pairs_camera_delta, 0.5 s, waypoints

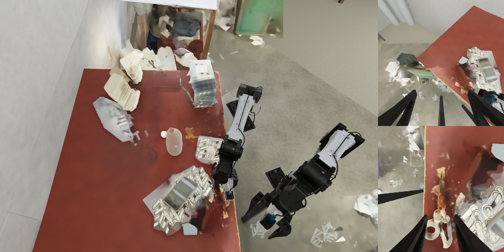R 160 283 1005, 5 82 57, -100 6 0, 51. L 236 326 740, -52 76 38, -65 -65 40, 94. Camera 1079, 0 -52 -85

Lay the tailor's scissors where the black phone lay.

R: position x=-1 y=+42 z=+38 rotation rx=-0.1 ry=-0.3 rz=+1.3 grip=-1 | L: position x=+0 y=+0 z=+0 rotation rx=+0.0 ry=+0.0 rz=+0.0 grip=+1
